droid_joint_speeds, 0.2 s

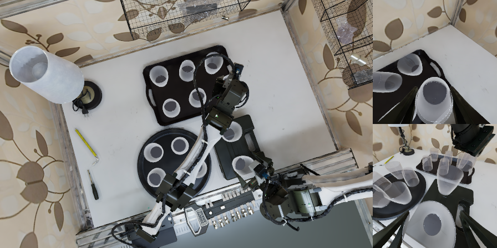R joints 89 40 23 -33 54 43, 140 -127 154, 81 37 -45, 41 -91 0, 93. L joints -49 139 127 -28 -9 -9, 451 -172 160, 62 -47 -63, -59 -81 2, 60. Camera 254 64 974, 11 -3 -99, -29 -96 0

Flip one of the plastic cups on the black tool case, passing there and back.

[0.25, 0.18, -0.15, 0.04, 0.16, 0.35, 0.00, -0.01, 0.07, -0.17, 0.18, -0.02, 0.00, 0.79]
